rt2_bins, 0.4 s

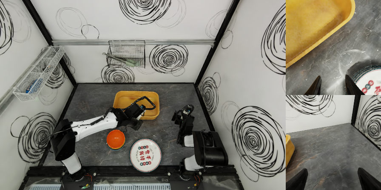R 358 -343 97, 95 -16 -28, -19 -98 -8, 93. L 269 -28 122, 35 -29 -89, -63 -78 1, 40. Camera -133 -57 883, 65 -1 -76, -1 -100 1

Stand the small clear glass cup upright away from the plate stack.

0 128 128 128 128 128 128 0 126 122 127 129 133 124 146
